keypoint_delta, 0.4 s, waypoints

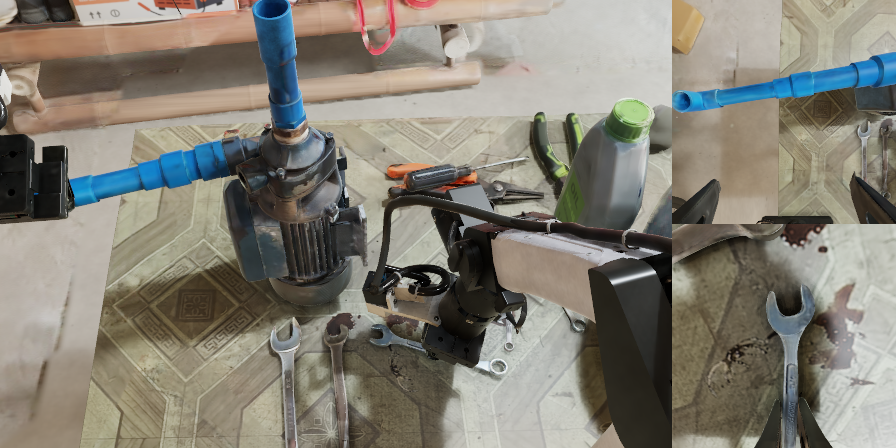R 123 760 392, -22 97 7, 32 0 95, 11. L -293 478 391, -1 90 43, 100 -3 8, 92. Camera 774, 0 79 61, 100 0 0

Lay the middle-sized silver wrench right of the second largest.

R503453496507501514501500493 L500500500500500500500500500
